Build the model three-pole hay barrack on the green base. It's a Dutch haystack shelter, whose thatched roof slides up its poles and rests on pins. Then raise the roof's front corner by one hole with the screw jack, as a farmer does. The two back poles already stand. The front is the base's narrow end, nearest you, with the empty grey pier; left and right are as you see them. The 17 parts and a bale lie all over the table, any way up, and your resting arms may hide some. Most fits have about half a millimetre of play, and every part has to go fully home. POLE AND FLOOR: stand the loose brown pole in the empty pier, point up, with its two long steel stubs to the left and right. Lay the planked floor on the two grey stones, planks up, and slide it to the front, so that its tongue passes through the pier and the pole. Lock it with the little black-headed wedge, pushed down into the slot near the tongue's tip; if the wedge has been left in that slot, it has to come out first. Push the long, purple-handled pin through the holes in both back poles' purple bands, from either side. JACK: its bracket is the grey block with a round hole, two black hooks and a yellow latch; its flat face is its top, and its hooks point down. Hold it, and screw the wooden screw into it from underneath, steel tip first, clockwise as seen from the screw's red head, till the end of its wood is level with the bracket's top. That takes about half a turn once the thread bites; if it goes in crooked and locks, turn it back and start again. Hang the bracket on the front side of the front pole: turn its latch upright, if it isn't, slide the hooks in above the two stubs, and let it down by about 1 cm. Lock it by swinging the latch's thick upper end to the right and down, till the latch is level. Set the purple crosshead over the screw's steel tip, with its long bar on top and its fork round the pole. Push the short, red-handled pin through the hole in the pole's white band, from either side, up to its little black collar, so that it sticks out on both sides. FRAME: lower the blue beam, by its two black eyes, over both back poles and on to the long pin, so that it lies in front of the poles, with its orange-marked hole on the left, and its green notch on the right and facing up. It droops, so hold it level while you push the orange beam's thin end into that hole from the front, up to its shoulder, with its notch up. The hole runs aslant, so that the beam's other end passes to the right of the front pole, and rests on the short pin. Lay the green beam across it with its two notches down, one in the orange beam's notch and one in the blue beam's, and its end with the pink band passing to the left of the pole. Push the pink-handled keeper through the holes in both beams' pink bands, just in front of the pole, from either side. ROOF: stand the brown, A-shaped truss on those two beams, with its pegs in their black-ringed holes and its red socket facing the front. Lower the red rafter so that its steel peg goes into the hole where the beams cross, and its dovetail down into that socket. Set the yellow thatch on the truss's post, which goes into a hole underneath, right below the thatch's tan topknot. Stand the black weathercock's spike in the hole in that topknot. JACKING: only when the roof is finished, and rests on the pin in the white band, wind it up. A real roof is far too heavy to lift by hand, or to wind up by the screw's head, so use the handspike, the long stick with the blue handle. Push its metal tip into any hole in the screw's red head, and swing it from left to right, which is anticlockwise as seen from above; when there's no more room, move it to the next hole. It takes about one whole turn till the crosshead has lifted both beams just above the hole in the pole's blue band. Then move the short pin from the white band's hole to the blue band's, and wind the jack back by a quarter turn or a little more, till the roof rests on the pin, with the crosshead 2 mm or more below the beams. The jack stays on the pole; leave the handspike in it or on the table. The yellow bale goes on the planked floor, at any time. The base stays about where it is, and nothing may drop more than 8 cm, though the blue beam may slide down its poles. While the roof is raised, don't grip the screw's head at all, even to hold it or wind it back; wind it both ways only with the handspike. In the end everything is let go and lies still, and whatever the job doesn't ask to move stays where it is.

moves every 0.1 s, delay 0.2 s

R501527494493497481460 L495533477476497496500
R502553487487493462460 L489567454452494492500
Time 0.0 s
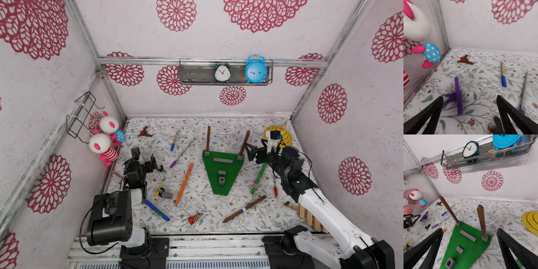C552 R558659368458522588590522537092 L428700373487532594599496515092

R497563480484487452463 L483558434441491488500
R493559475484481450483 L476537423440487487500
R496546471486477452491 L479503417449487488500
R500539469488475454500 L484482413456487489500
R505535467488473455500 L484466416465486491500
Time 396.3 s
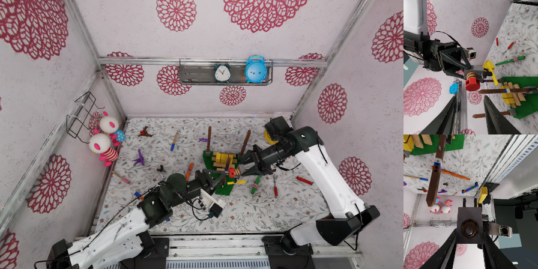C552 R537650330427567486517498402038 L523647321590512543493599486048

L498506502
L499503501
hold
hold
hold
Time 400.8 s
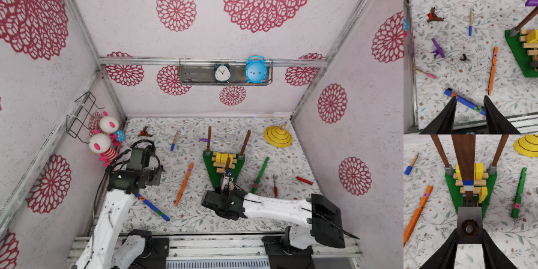C552 R529700332508570571599502487038 L452677338506586551599501487048

R498494507501500497490
R494494504
R494494503
R495494503
R495494503
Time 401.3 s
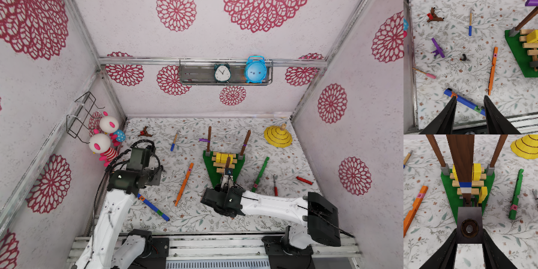C552 R530701333512570570599497486038 L452677338506586551599501487048

R495493503
R495493503
R495493503
R495494503
R495494503
R495494503502499502490
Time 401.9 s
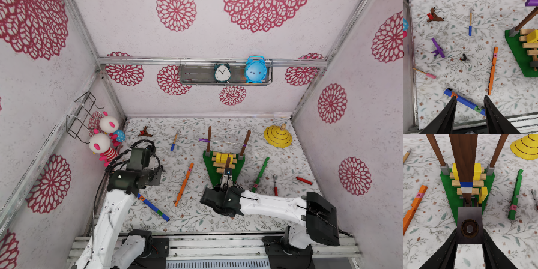C552 R530701333513570570599496486038 L452677338506586551599501487048

R495494503502499502490
R496495503502499502490
R496495503502500502490
R497496503502500502490
R497496503502500502490
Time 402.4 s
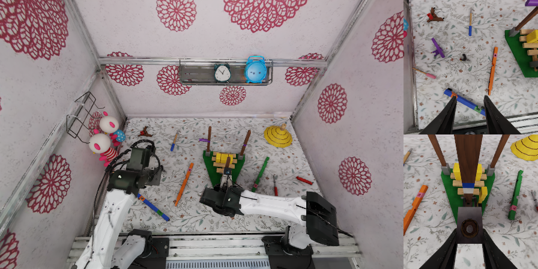C552 R530701334513570570599496487038 L452677338506586551599501487048

R498496503
R498497502
R498497502
R499497502
R499497502
R501502497
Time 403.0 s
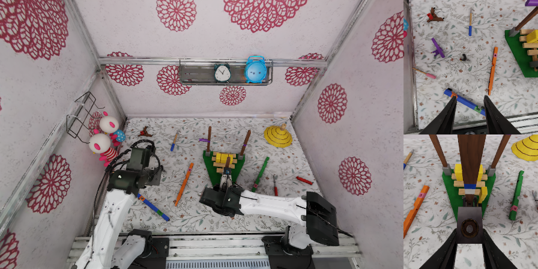C552 R529700334512569571599497487038 L452677338506586551599501487048

R501504493496499499490
R501505493496499499490
R502505494496499499490
R501504497495498499490
R499504499494497499490
R498504501494496499490
R497504502494496500490
R497504505495498501490
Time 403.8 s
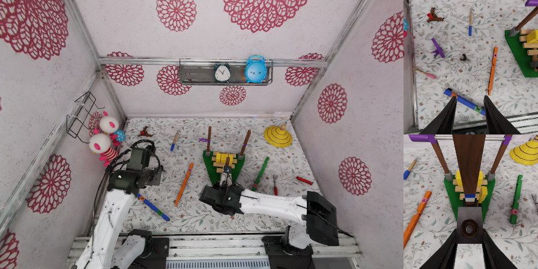C552 R529698336512567573599498486038 L452677338506586551599501487048

R497502507496500503490
R497505506497500503490
R497509503498499502490
R497511503
R497514503
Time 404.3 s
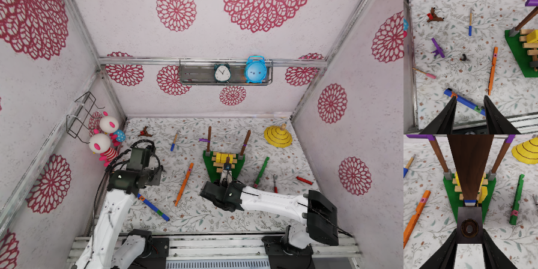C552 R529698338511570571599497487038 L452677338506586551599501487048

R499517502498500501490
R500520501497500500490
R500520501
R500519501
R500518501
R500518501
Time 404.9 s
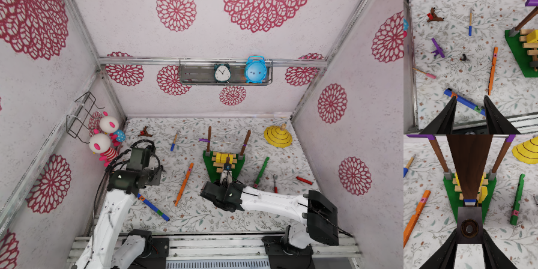C552 R529699338511570571599498487038 L452677338506586551599501487048

R500518501
R500518501
R500516501
R500512501
R500508501
R500507501
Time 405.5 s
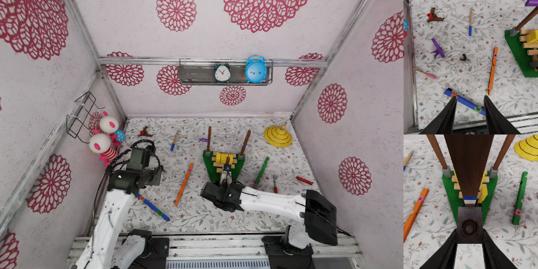C552 R529701338511571570599498487038 L452677338506586551599501487048

R500507501
R500506501
R500504501
R500502501
R500502501
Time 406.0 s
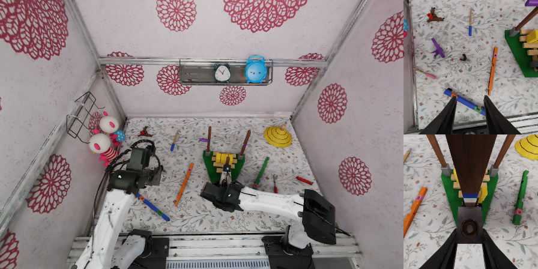C552 R529703338511571569599497487038 L452677338506586551599501487048

R500502501
R500502501
R500502501
R500502501
R500502501
R500502501
R500502501
R500502501
R500501500
hold
R500501500500500500516
R500501500500500500516
R500501500500500500515
R505500495499500497500
R506499493498499496500
R506499494498500496500
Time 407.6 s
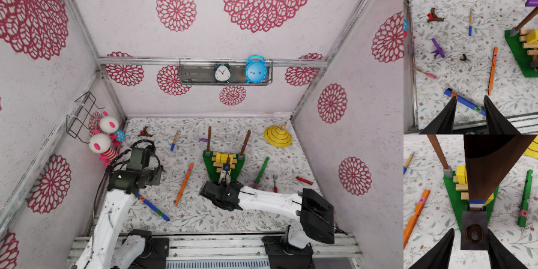C552 R527703339509571570599500487053 L452677338506586551599501487048

R512494487498502495500
R516488482498504494500
R508480479499502497500
R499471480501501501500
R495469484503501503500
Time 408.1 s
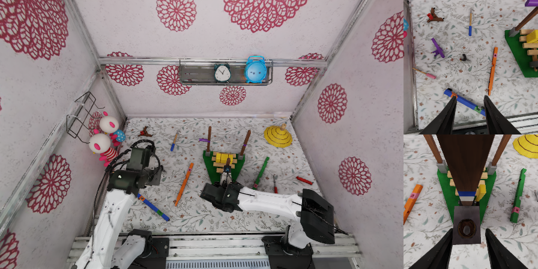C552 R531704336514572567599493486053 L452677338506586551599501487048

R496472488503501504500
R497477492503501504500
R497480495503501503500
R497482497503501504500
R498484499503501503500
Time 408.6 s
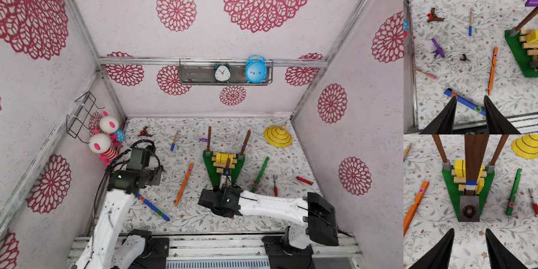C552 R528698330513573567599494488053 L452677338506586551599501487048

R500486500503501503500
R499487500503501503500
R499486501503501503500
R499486501503501503500
R499488501503500503500
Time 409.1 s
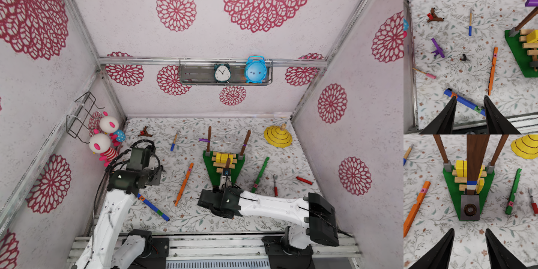C552 R528697329513573567599494487053 L452677338506586551599501487048

R500491501503500502500
R500496501
hold
hold
hold
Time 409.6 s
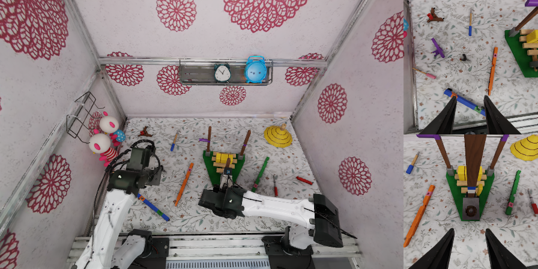C552 R528693329510572569599498487053 L452677338506586551599501487048

hold
R500502500
hold
R500502500
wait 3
R499496494488481490475
R498490487476462480475
R491469487474447484487
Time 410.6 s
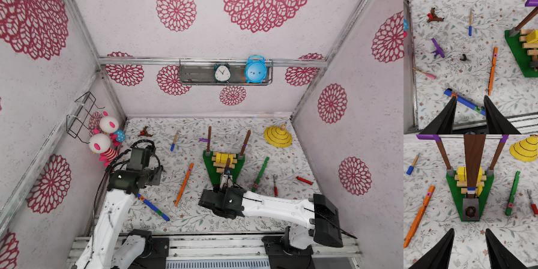C552 R528693330511572569599497488047 L452677338506586551599501487048

R485450490476440494500
R487447490481436504500
R490454488484433508500
R495469501490434513500
R494476514495436518500
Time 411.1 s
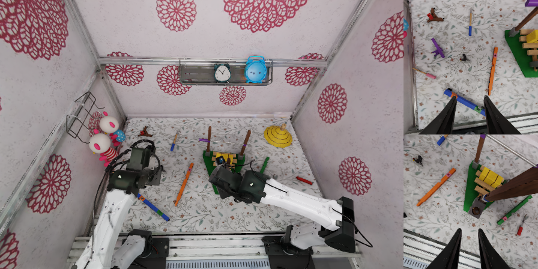C552 R527679329485585550589490544029 L452677338506586551599501487048

R501481524505440524500
R505483525514442529500
R510496524519448530500
R511503527523454530500
R505517521519462527500
